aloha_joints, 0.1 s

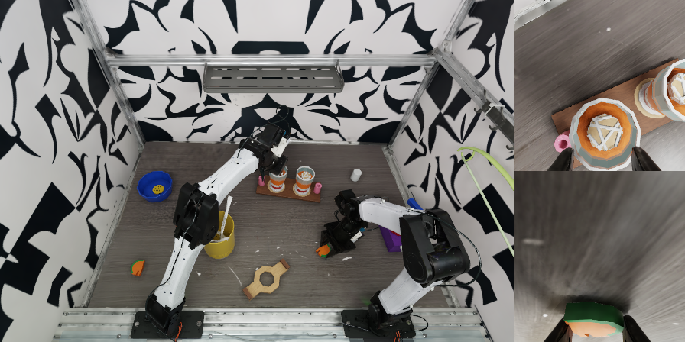R joints 12 95 49 -49 -23 79, 221 -190 16, -14 36 -92, -93 -38 0, 37. L joints -36 131 125 -47 1 0, 482 -26 152, 48 -33 -81, -56 -83 0, 43. Camera -151 59 883, 64 -1 -77, -1 -100 1
[-0.621, 2.281, 2.184, -0.812, 0.010, 0.008, 0.47, 0.209, 1.662, 0.864, -0.857, -0.395, 1.384, 0.41]

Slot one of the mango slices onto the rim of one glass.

[-0.593, 2.229, 2.216, -0.877, -0.002, 0.029, 0.48, 0.213, 1.587, 0.925, -0.860, -0.375, 1.261, 0.40]
